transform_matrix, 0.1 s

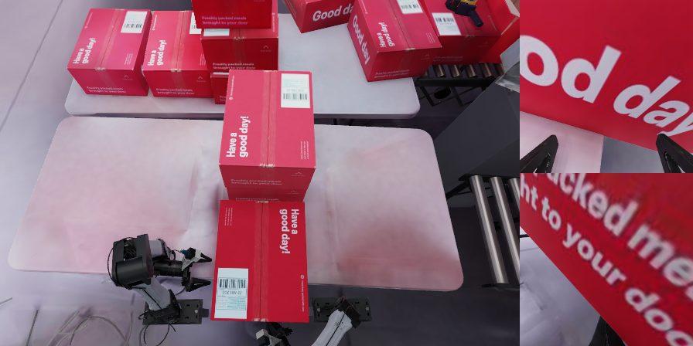R -21 -36 -27, 88 45 -19, 48 -74 47, 0. L 137 184 57, -5 -96 -27, -91 -6 40, 94. Camera -17 0 1248, 42 -1 -91, -1 -100 1
right matrix: -0.071 0.479 0.875 -0.021 0.505 -0.739 0.446 -0.036 0.860 0.474 -0.189 -0.027; gripper: 0.000
left matrix: 0.404 -0.913 -0.053 0.137 -0.268 -0.062 -0.961 0.184 0.875 0.402 -0.270 0.057; gripper: 0.094

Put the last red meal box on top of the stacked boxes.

right matrix: -0.209 0.471 0.857 -0.022 0.532 -0.681 0.504 -0.027 0.821 0.561 -0.108 0.006
left matrix: 0.403 -0.914 -0.054 0.137 -0.268 -0.062 -0.961 0.184 0.875 0.402 -0.270 0.057; gripper: 0.095
